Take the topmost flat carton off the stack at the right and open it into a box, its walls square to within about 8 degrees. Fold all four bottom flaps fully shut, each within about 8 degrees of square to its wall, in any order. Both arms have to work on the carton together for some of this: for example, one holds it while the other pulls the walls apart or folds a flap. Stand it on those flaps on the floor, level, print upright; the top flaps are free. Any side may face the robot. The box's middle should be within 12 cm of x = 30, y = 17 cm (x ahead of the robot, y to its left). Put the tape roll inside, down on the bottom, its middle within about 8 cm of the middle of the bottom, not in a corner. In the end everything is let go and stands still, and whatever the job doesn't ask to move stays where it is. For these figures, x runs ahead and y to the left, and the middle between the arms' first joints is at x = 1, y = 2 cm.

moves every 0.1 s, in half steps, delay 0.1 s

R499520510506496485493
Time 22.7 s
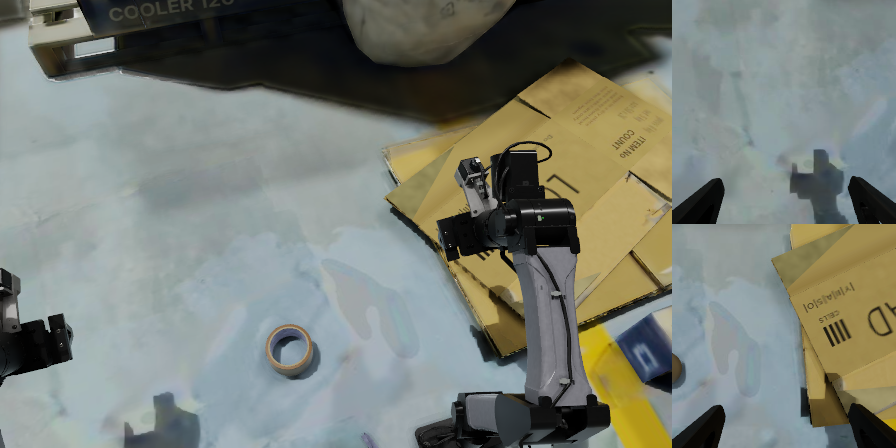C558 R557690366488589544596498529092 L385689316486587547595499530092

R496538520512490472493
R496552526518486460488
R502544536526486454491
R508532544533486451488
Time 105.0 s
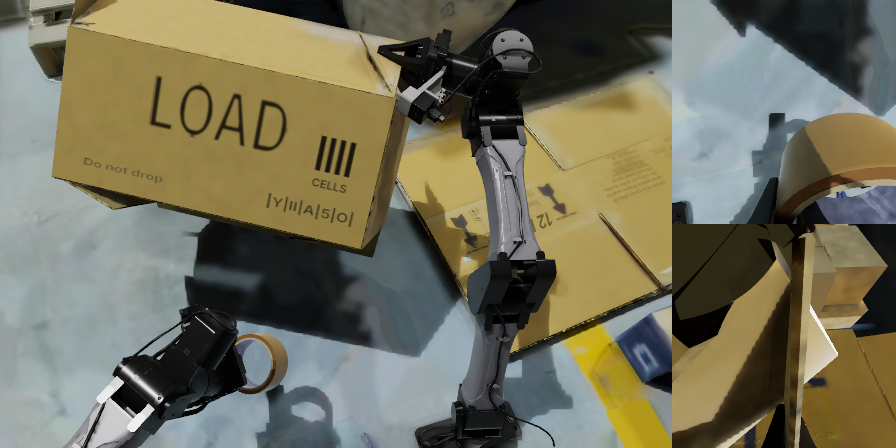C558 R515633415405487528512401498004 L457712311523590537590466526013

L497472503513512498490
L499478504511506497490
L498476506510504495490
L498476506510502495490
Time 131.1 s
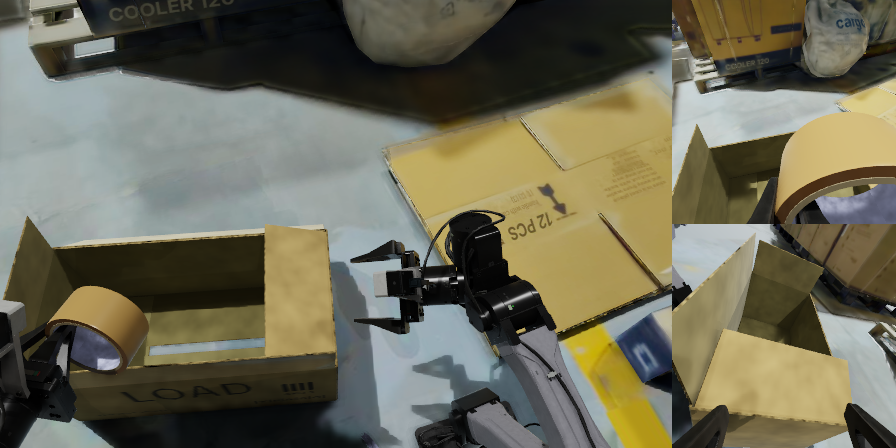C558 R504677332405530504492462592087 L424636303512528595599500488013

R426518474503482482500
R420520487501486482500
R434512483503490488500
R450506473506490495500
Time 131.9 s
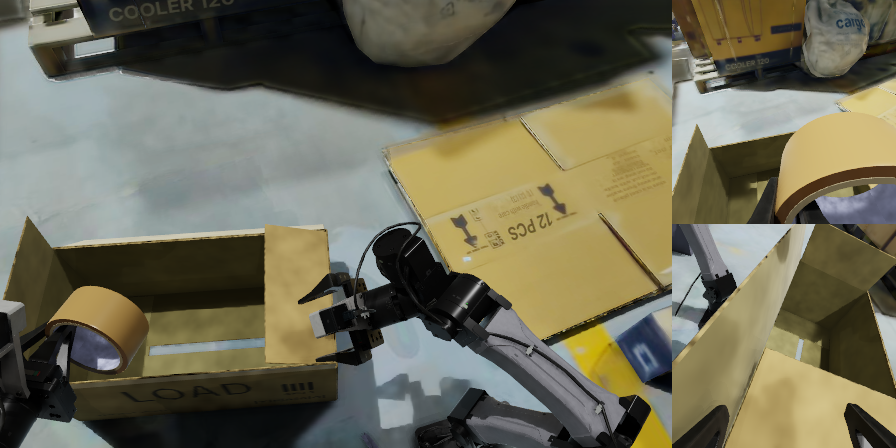C558 R489685317413547486468467589087 L424636303512528595599500488013

R494504463505492510500
R493504469503494509500
R490506472503494509500
R491508466503492509500
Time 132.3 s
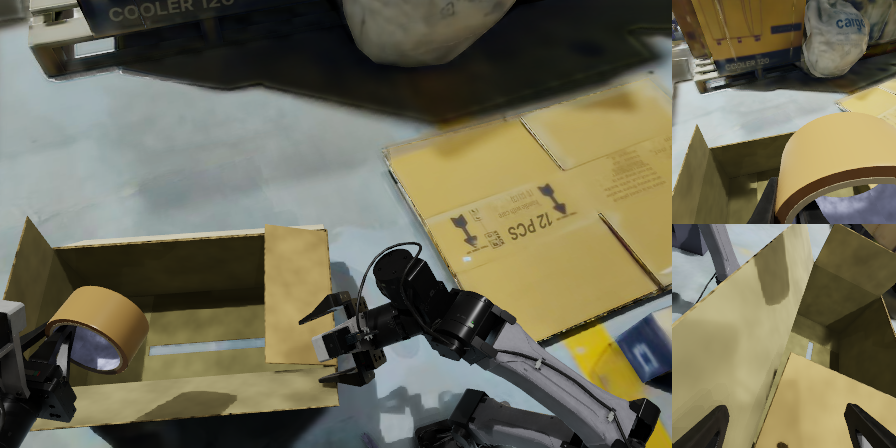C558 R489688311413547483465468588087 L424636303512528595599500488013

R492500477505494510500
R491496481505496512500
R491496483505496512500
R492500479505494510500
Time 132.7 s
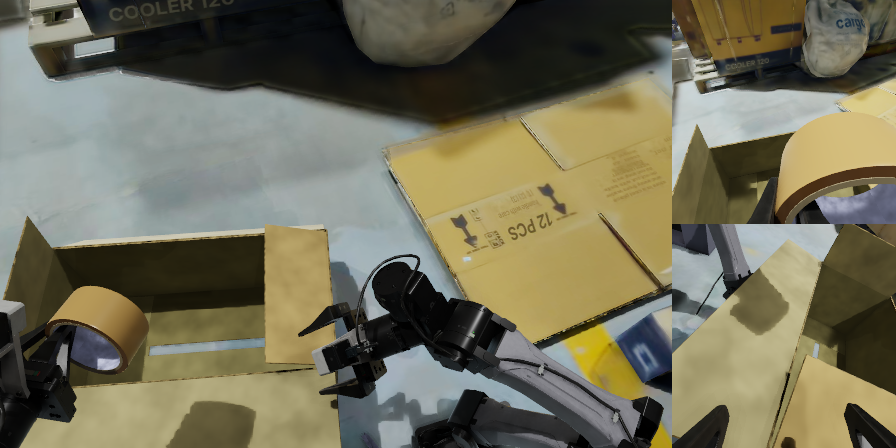C558 R489690309414547482464468587087 L424636303512528595599500488013

R492498479505494510500
R491498481505494512500
R494498479505494512500
R492494485503496511500
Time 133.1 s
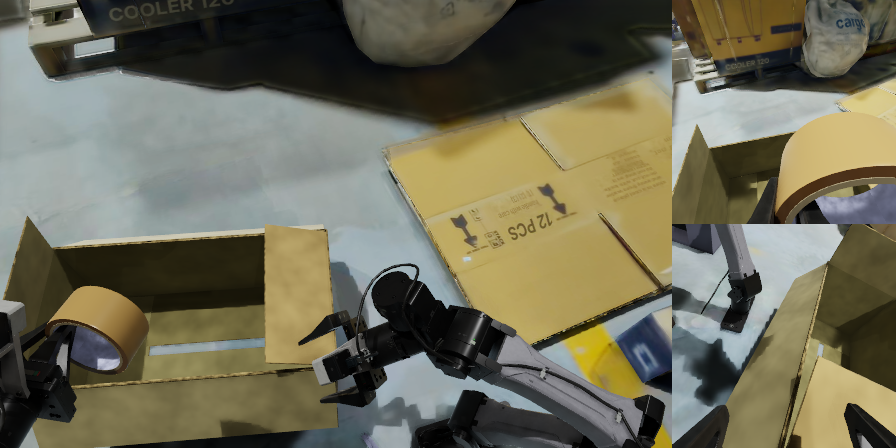C558 R489692306414547481463467587087 L424636303512528595599500488013

R491490489505496512500
R490488493505496512500
R492490493503496509500
R492490491503494509500
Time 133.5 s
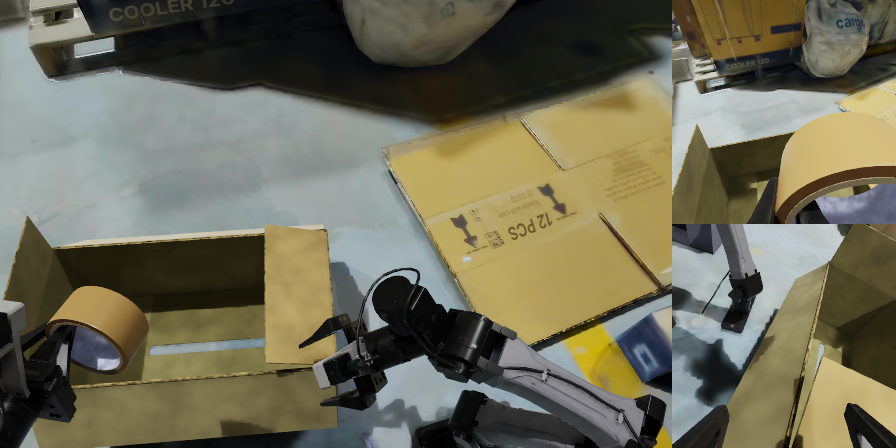C558 R489692305414547481463467587087 L424636303512528595599500488013

R492490491503494509500
R492490493503494509500
R493490494503496509500
R495490494502496507500
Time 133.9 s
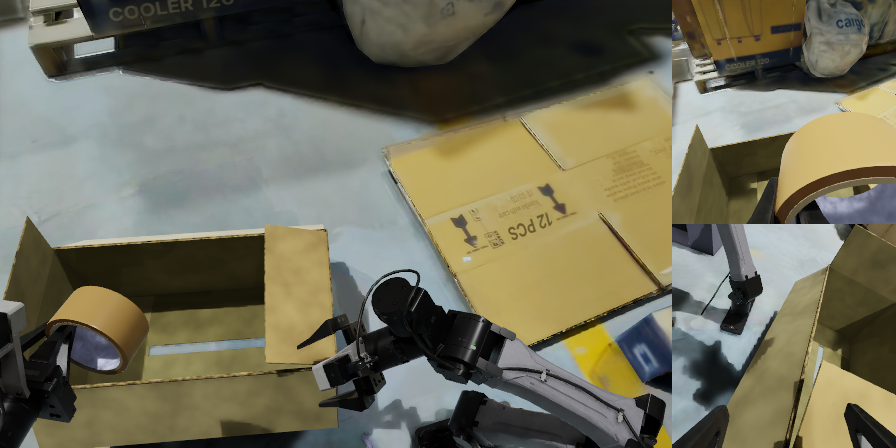C558 R489692305413546481463465586087 L424636303512528595599500488013

R499494496
R499496498
hold
hold
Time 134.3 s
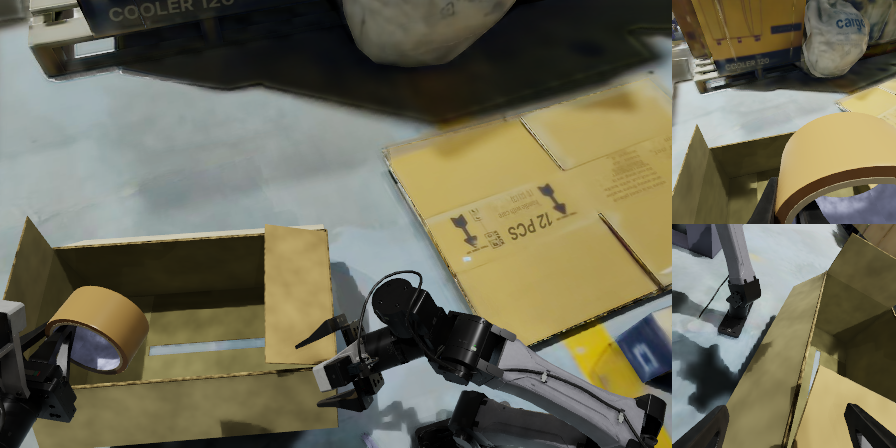C558 R488691305412544481463463586087 L424636303512528595599500488013

hold
hold
hold
hold
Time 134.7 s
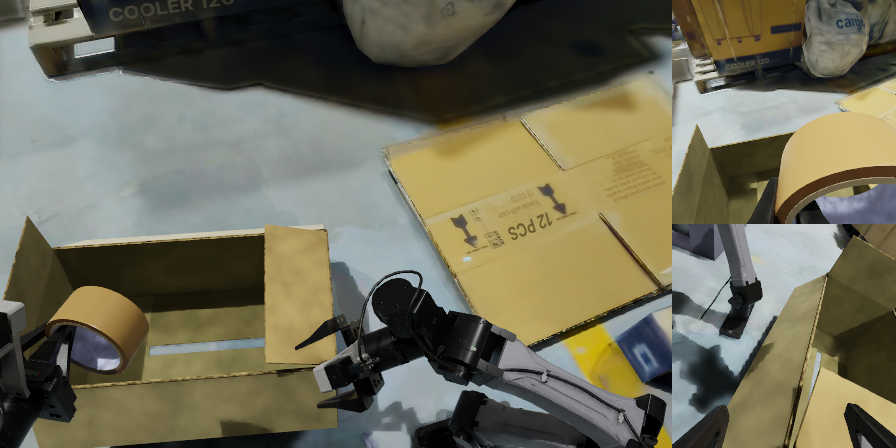C558 R488691304412543480463464585087 L424636303512528595599500488013

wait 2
R516494515500508500500 L502520521490502505490
R533484531500514500500 L505540545480502511490
R547478539499518502500 L507558562473504515490
R556474537499520502500 L509574574465504519490
R560470530499518502500 L508584571461506520490
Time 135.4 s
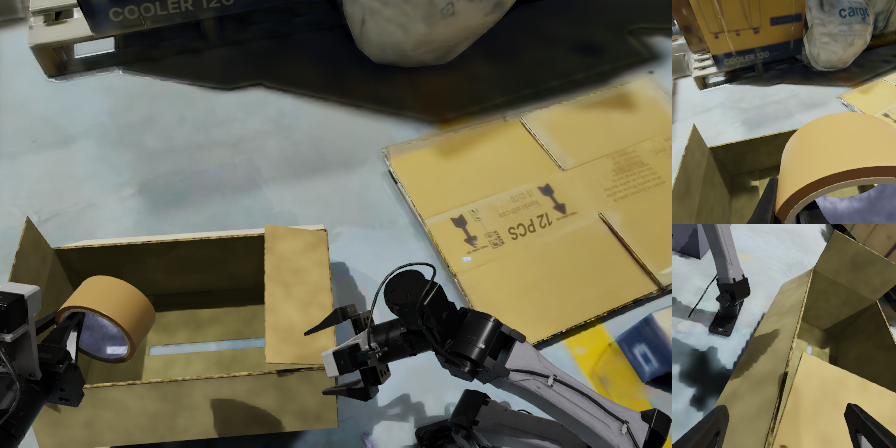C558 R493689311410541489473463589087 L425640311511535593599503487013

R557470525500514500500 L506586558461506520490
R557472525500514500500 L503588547461508520490
R559476526499514498500 L502590544461508520490
R556480521497512497500 L500586535461508518490
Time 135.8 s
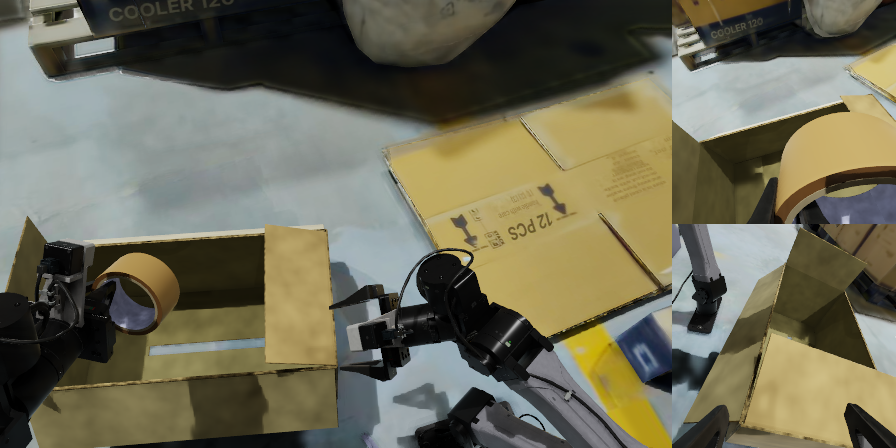C558 R500684318408539500484461591087 L426651322510550586598509484013

R557480519496514499500 L501592534459510519490
R557482519496514501500 L499600533455510518490
R554486516496512501500 L498594527458510517490
R553484518498514501500 L498596522458510517490
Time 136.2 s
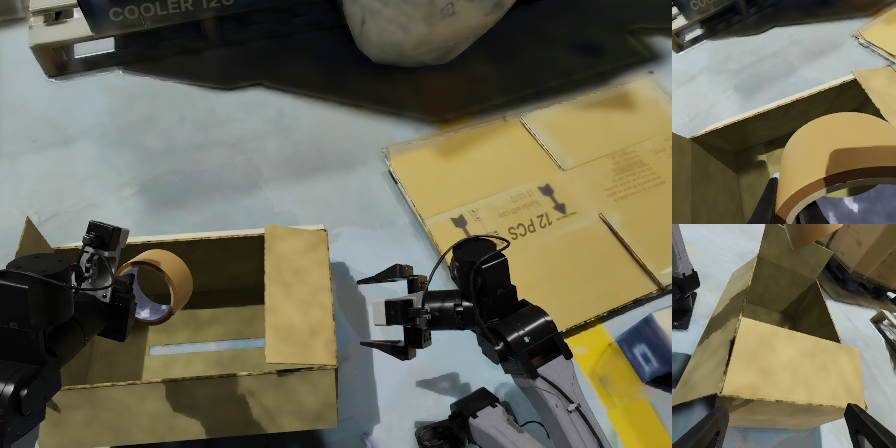C558 R509679327408537513497460592087 L427662330508564576597514479013

R554484520497516503500 L497598518456512516490
R548490521495516503500 L494592513458512515490
R546494526493518504500 L493600510454512514490
R547494531492520506500 L494604507452512513490
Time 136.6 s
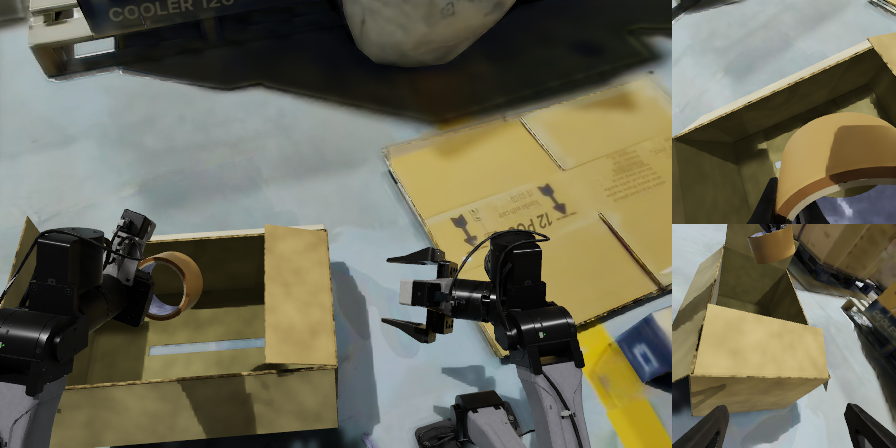C558 R519676334410534528511457589087 L427673336506576565595517472013

R544492528494518507500 L496596501455512512490
R542490527494518507500 L495604490453510509490
R540488528496518507500 L494610479452506507490
R543486531495520509500 L494612471451504504490
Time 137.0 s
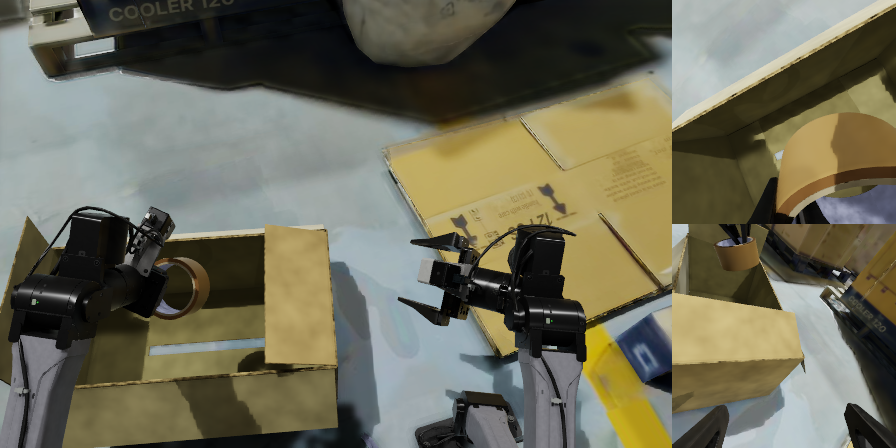C558 R527675342415532541525456586087 L427685340504585553592517466013

R544486536495522509500 L493614473451502504490
R544484540495524509500 L493616473451502504490
R544482542497524510500 L494614471451502504490
R529482527500516508500 L493612473453502503490
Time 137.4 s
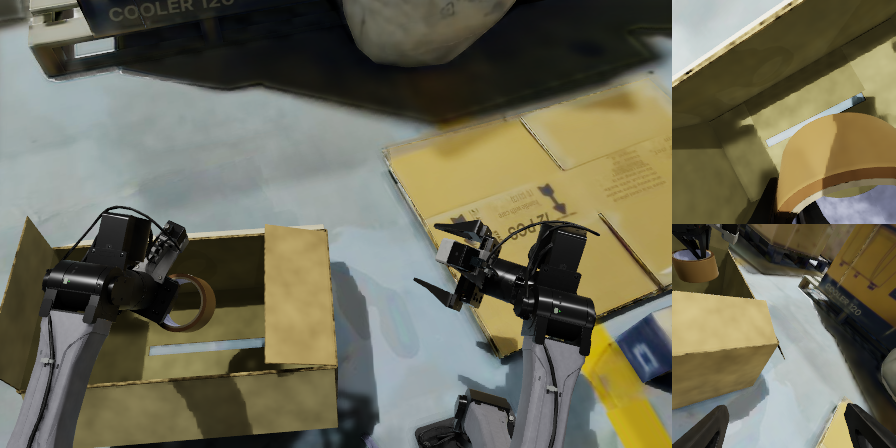C558 R536673350422530554540457581087 L427702339502594534592512463013

R513486514498508506500 L495610475453502503490
R501490502496502505500 L495606475456502502490
R500494500496500505500 L496606480460502501490
R501494498494500505500 L494606477465502500490
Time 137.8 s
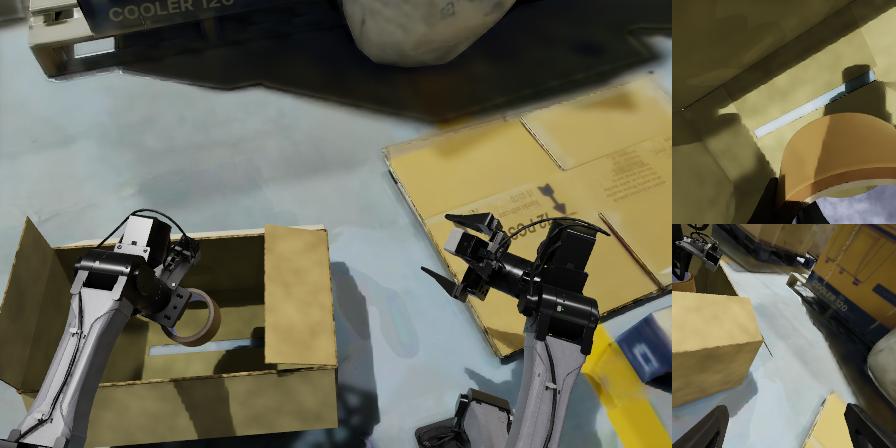C558 R538672352423528557543457579087 L427717339500598518592507461013

R499494498494500505500 L494602477466502501490
R499496498494500505500 L494602477471502500490
R499498496 L496604478475502501490
R499500496 L497594476477500500490
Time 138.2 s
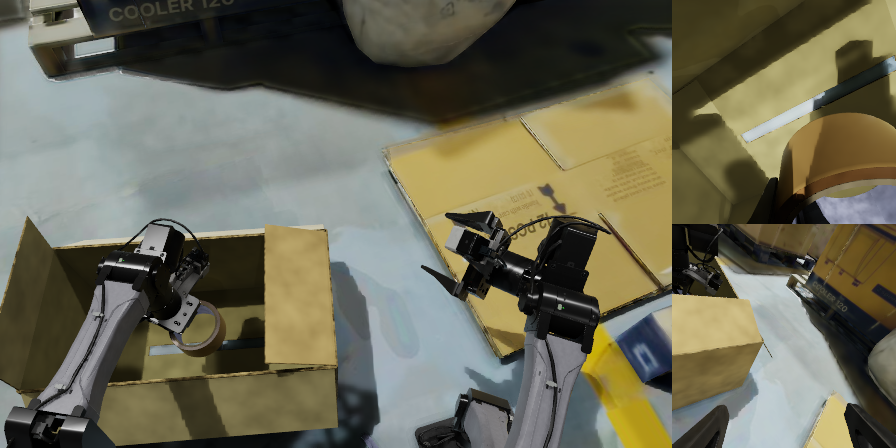C558 R538672352423528557543458580087 L427732339499600509592505460013

L496592480480500498490
R499504496 L497588480484500499490
R499504498 L496576478484500499490
L497568476484500499490
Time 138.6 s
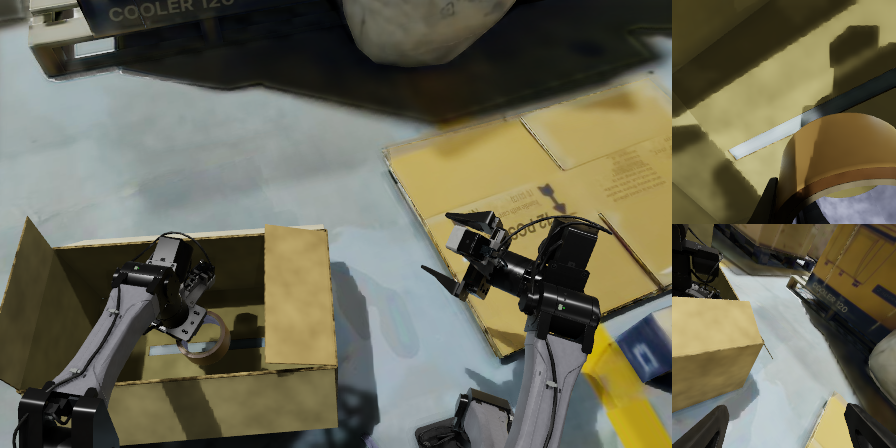C558 R538671352422528557544458580087 L427742339498600507592504460013

L496560478484500497490
L495558474484500499490
L496548470482500499490
L495544467482500499490
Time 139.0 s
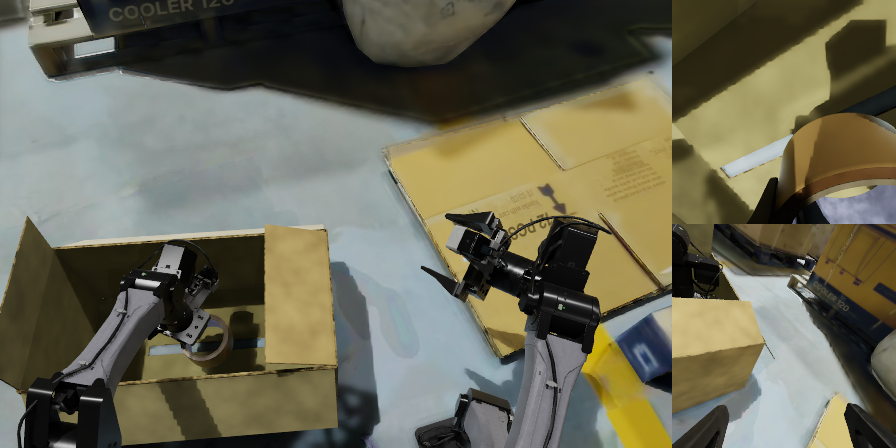C558 R538672352422528557544459580087 L427748340499600508592505460013

L495540467482500499490
L496542463480500498490
L496538463479500500490
L494540463479500500490
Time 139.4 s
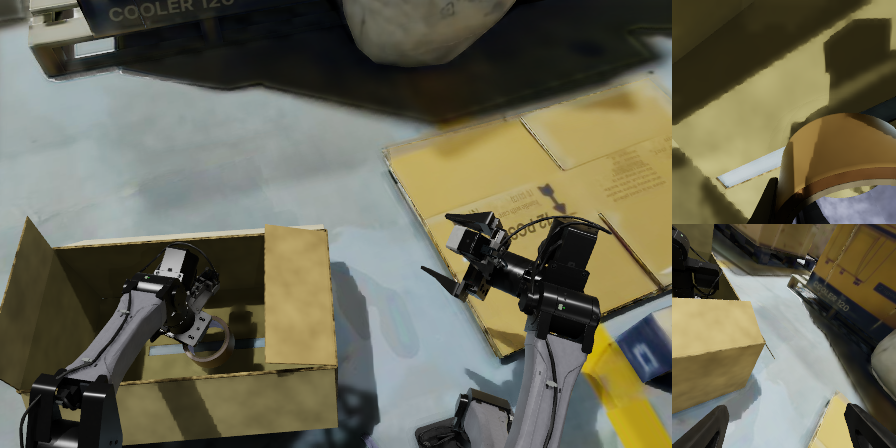C558 R538672352422528557544460580087 L427751341499600510592505460013

L495540461479500500490
L495542461477500500490
L495536461477500500490
L495530461479500500490
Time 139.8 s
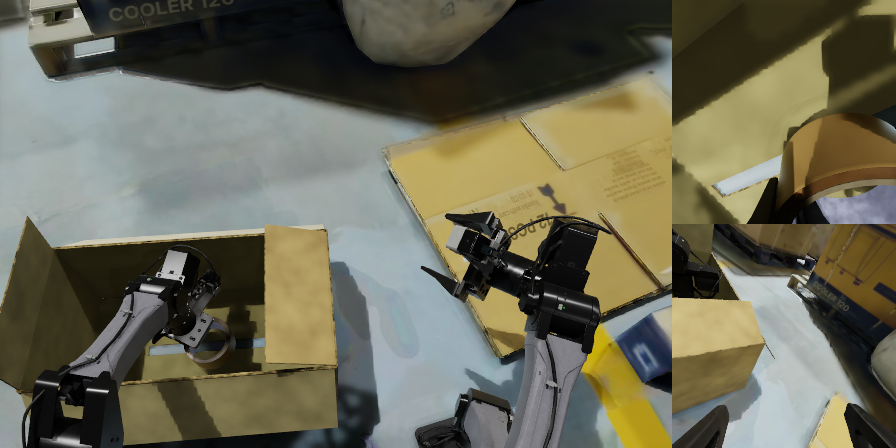C558 R538672352422528557544460580087 L427754341499600510592505460013

L495526459479500500490
L495524459479500500490
L495522459479500500490
L494522458477500500490
